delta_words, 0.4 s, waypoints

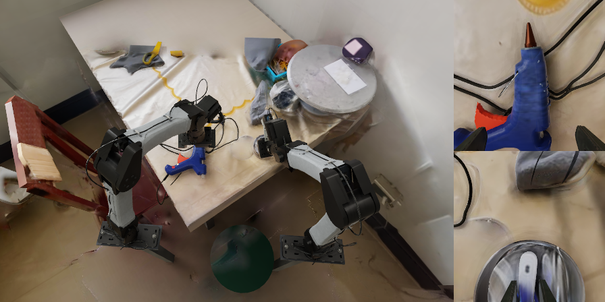R 152 907 498, -14 81 57, 97 1 23, 21. L -103 877 478, -3 99 15, 100 3 4, 82. Camera 956, 0 89 46, 100 0 0

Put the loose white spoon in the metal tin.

R right 1 down 1 away 1 tipnear 1 open 15 L left 1 up 12 away 4 tipaway 2 ccw 1 tipright 1 open 1
